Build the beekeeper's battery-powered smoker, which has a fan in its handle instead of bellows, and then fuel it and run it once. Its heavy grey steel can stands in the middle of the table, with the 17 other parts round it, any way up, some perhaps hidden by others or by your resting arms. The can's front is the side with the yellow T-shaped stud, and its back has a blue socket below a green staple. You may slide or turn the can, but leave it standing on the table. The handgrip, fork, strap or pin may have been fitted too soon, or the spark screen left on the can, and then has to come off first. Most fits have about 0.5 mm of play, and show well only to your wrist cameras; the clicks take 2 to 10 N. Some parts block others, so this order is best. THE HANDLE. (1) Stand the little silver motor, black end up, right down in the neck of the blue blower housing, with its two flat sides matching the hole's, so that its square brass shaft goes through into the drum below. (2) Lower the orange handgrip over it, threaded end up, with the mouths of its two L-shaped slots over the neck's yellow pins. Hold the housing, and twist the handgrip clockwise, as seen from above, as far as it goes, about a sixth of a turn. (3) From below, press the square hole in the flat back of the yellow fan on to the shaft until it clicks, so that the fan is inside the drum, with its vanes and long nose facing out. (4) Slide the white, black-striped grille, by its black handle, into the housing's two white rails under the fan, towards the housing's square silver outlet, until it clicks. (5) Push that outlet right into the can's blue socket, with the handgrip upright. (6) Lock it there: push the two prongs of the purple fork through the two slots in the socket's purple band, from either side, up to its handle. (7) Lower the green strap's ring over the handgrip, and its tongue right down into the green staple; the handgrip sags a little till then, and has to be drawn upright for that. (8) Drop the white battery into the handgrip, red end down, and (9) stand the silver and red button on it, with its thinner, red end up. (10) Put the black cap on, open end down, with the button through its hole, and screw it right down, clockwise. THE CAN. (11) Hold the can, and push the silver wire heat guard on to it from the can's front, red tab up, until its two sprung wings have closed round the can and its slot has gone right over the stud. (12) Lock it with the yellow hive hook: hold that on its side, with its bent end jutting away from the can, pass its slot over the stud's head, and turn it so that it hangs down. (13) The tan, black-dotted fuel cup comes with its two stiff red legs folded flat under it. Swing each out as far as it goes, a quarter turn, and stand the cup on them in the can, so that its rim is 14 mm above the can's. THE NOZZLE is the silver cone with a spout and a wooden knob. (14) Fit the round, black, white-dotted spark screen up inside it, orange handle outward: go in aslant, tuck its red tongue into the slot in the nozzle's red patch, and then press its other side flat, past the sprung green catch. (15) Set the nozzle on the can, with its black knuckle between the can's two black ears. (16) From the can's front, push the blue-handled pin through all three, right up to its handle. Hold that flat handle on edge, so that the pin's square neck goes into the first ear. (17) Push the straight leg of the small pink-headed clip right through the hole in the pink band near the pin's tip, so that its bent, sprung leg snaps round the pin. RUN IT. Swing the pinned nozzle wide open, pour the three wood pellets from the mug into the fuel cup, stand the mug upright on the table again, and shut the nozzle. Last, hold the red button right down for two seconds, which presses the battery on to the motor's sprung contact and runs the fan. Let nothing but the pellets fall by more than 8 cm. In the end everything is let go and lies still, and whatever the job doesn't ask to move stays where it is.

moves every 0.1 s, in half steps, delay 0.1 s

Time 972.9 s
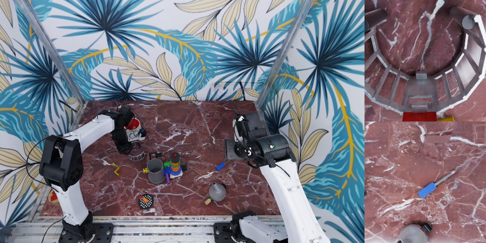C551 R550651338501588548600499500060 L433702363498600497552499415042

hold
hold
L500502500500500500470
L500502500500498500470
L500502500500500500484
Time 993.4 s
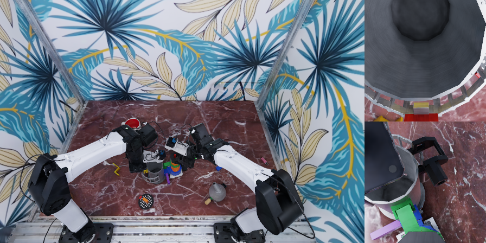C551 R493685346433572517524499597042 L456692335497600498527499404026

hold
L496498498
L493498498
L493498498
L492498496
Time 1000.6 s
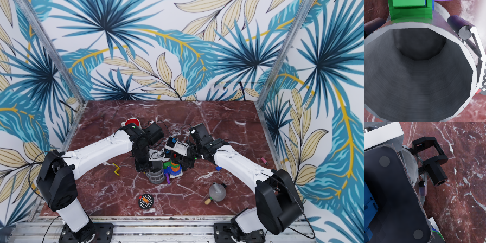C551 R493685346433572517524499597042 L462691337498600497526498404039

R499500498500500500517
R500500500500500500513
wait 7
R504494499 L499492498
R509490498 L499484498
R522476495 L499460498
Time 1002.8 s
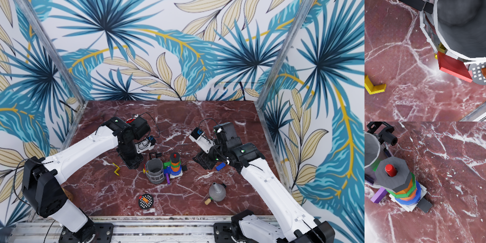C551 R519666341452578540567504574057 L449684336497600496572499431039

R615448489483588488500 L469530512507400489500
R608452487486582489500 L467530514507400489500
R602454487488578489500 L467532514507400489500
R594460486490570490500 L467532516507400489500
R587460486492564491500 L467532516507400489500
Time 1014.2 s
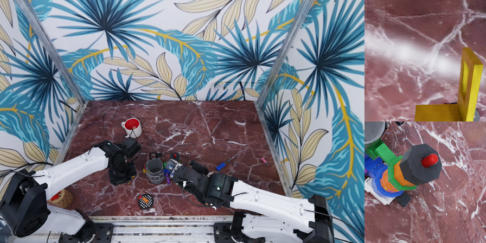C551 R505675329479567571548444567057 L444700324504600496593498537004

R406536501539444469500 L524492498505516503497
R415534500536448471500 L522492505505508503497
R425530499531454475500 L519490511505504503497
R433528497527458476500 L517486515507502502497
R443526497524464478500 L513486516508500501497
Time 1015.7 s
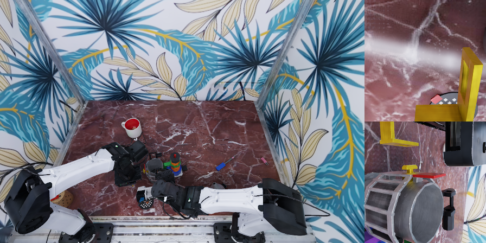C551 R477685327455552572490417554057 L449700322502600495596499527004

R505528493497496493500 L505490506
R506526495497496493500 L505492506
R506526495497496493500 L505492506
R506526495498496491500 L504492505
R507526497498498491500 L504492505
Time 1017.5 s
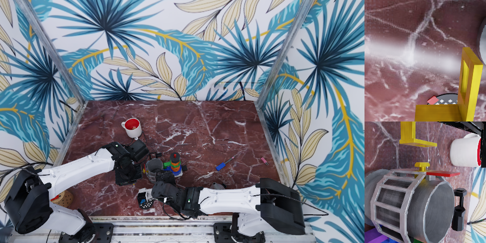C551 R477688326455555571486417555057 L449699323502600498596498527004

hold
hold
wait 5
L506498501
L511498501
L517500502
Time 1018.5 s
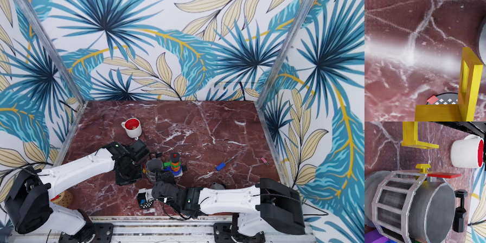C551 R477688326455555571486418555057 L450699323502600498596499527004

L516502500
L508504501
L503502500
hold
hold
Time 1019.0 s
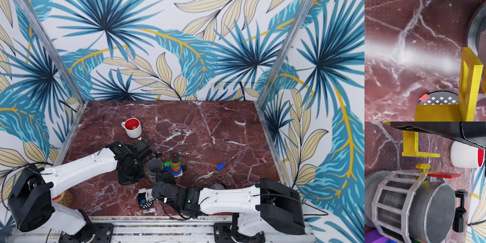C551 R477688326455555571486418555057 L452699323503600498596498527004

hold
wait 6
L505502503
L511502504
L511500504
L508500501
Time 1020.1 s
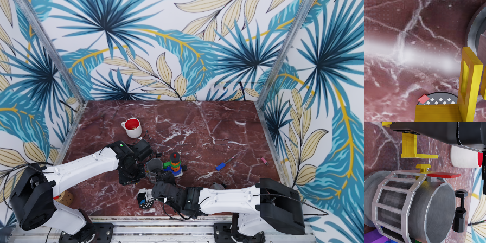C551 R477688326455555571486418555057 L453699324502600497596499527004

hold
hold
L506500501
L510500502
L510500502
L506500501
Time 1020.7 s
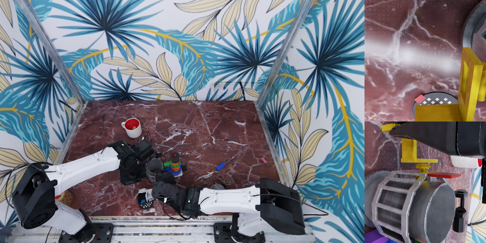C551 R477688326455555571486418555057 L454699324502600497596499527004

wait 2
L506498501
L510498502
L508500504
L505500503
hold
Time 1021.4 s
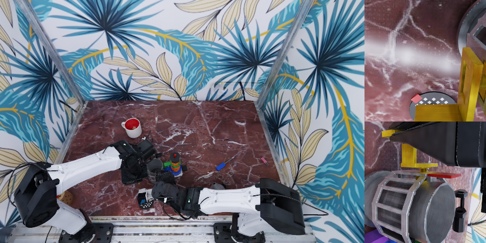C551 R477688326455555571486418555057 L455699324502600497596499527004

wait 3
L510500502
L514500504
L513500503
L507500502
hold
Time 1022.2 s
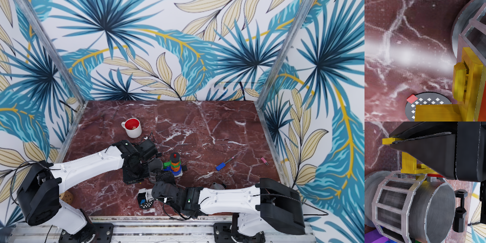C551 R477688326455555571486418555057 L457699324502600497596499527004

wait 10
R503488495
R508474488
R518440475
R525402461
R536368465502508506500 L498506501515500506497
R551358477502514506500 L498512501533500509497
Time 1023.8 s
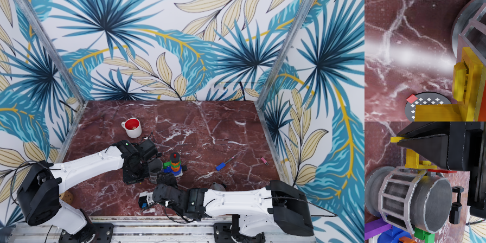C551 R479681321454556569484418555057 L457699324501600498596499527004

R576378511500526500500 L495518504546500512497
R597400537501536494500 L495518507554498510497
R612418569499546493500 L496518514554498510497
R620424591501554494500 L495518519557496510497
R624420605502558499500 L494516521560496511497
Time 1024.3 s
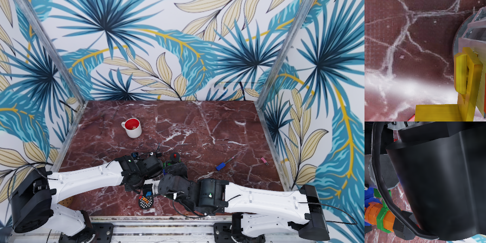C551 R488660323461554574492418556057 L456702323493597522597501525004

R619418599503556500500 L495514522559496509497
R612418594501552502500 L495512522559496509497
R604424591503550500500 L495510525559496509497
R587454582502540499500 L493510529563496511497
R569482573502532499500 L493508529563496511497
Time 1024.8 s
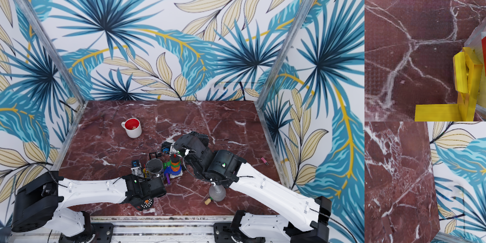C551 R513645348495553585516417553057 L456706325485581556597501525004

R544516557499518498500 L494504531563496511497
R519532552501508502500 L494502531563498511497
R501546546 L493502529564498510497
R493554542503496503500 L494500528563500508497
R489546540505496506500 L494496521546500506497
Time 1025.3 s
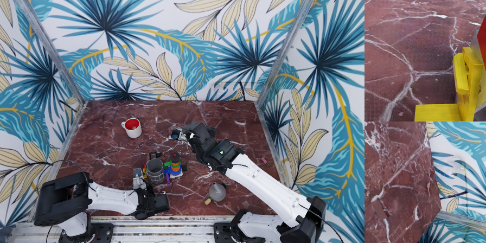C551 R522652359508555583520417553057 L455709329478554581597501525004

R487536538506496508500 L496492514528500500497
R488524533508496509500 L498490507514500499497
R488516530508496509500 L497490505511502501497
R490506523506496508500 L495490504510502502497
R492502519505498506500 L495490504510502502497
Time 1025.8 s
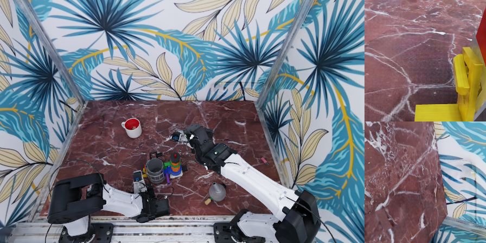C551 R521662364507555583520418553057 L455710331478544587597498526004

R493496513505498506500 L495490504510502502497
R495496509504498505500 L495490504510502502497
R497494505 L495490504510502502497
R498494504 L494490505510502502497
R498494504 L495490504510502502497
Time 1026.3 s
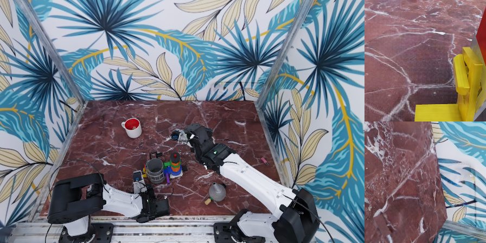C551 R521662365505554584521417552057 L455710331478544587597498525004

R498494504 L495490504508500504497
R500494503 L495490504508500504497
R498494504 L495490504508500504497
R498494504 L497490505507500502497
R500494503 L497490505507500502497
R498494504 L495490504507500502497
R500494503 L495490504507500505497
R498494504 L495490504507500505497
R498496504 L495490504507500502497
R500494503 L497490505507500502497
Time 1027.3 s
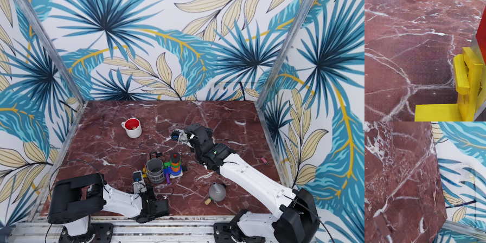C551 R521662365505554584521417552057 L455710331479543588597497525004

R500496503 L497490505507500502497
R500496503 L495490504508500504497
R500496503 L495490504507500505497
R500494503 L495490504507500505497
R500494503 L495490504507500502497
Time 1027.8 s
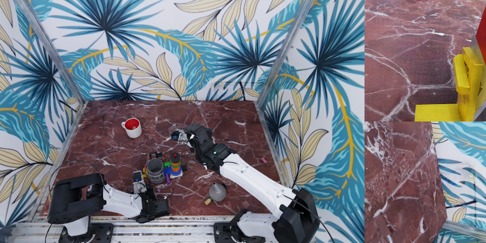C551 R521662365505554584521417552057 L455710331479543588597497525004

R500494503 L497490505507500502497
R500494503 L497490505507500502497
R500494503 L495490504508500504497
R500494503 L495490504507500505497
R500494503 L495490504507500505497
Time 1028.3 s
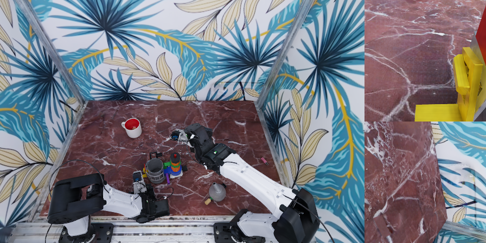C551 R521662365505554584521417552057 L455710331479543588597497525004

R500494503 L497490505507500502497
R498496501 L497490505507500502497
R498496501 L497490505507500502497
L495490504508500504497
L495490504507500505497
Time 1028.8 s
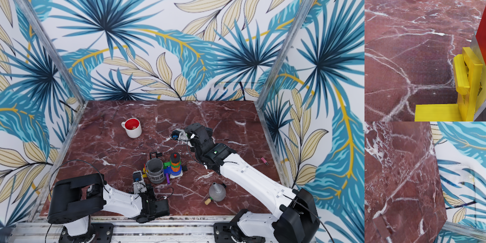C551 R520662366504554584522417552057 L455710331479543588597497525004

L495490504507500505497
L495490504507500502497
L497490505507500502497
L497490505507500502497
L495490504505500503497
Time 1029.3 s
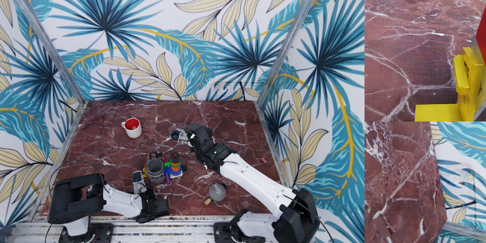C551 R520662366504554584522417552057 L455710331478543588597497525004

L495490504505500503497
L495490504505500503497
L495490504507500502497
L495490504507500502497
L495490504507500502497
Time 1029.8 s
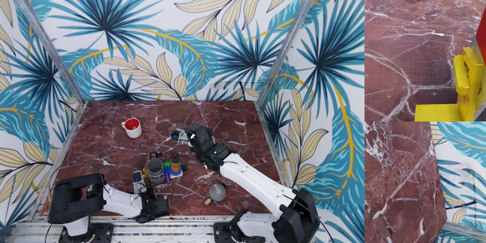C551 R520662366504554584522417552057 L455710331478543588597497525004

L495490504505500503497
L495490504505500503497
L495492504505500503497
L497492503
L500498500504500502515
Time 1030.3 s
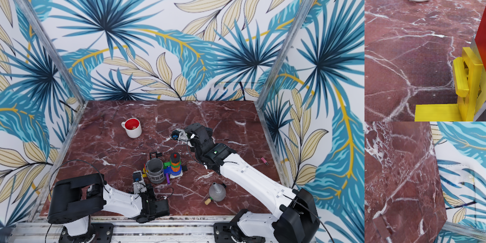C551 R520662366504554584522417552057 L455710331478542588597497525004

L500504497501500502515
L503510495500500500512
L499514493
L498512494
L495508497
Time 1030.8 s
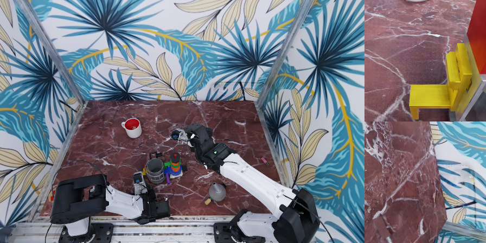C551 R520662366504554584522417552057 L456710331480541589597495524018

L493506498495498504500
L492504499497498505500
L492504499497498505500
L492504499495498507500
L490504498495498507500
L490506498495498507500
L490506498495498507500
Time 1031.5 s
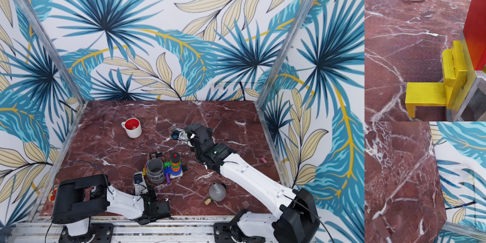C551 R520662366504554584522417552057 L457711331480541589597494524018

L487506497495500507500
L487506497495500507500
L487506497493500508500
L486506496495500509500
L485506497495500509500
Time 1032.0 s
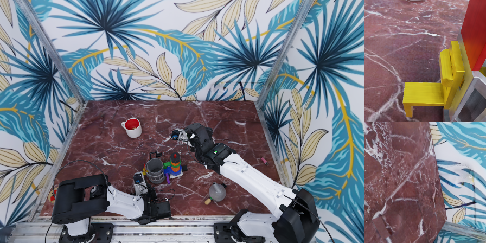C551 R520662366504554584522417552057 L457711331481541589597492524018

L485506497495498509500
L487502490495498509500
L487498484495500509500
L483488473490500510500
L474480465488500510500
L451472462476502509500
L430470461464502506500
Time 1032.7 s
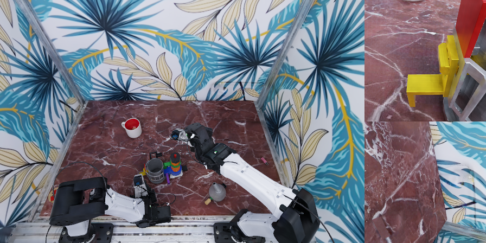C551 R520662366504554584522417552057 L458708327482542589597494522018

L398476469452506508500
L379492472440510515500
L371504474433514518500
L375508473430518521500
L383514466430526521500
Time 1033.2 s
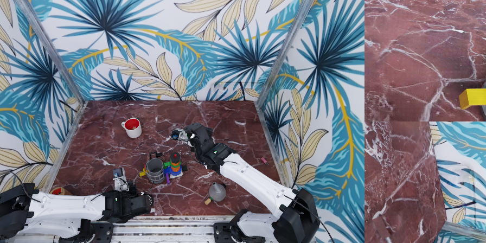C551 R520662366504554584522417552057 L441698325488561578597490523018

L388520460428530522500
L399526455428534519500
L413526452429538517500
L430520451431540510500
L448508458436542500500
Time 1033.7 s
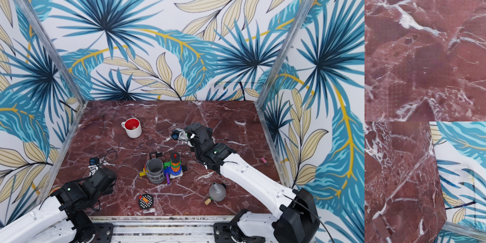C551 R520662366504554584522417552057 L416696323485582555597502524018

L457496463442544493500
L460494466446544487500
L458492470446544484500
L457490473449542482500
L456486477452540479500
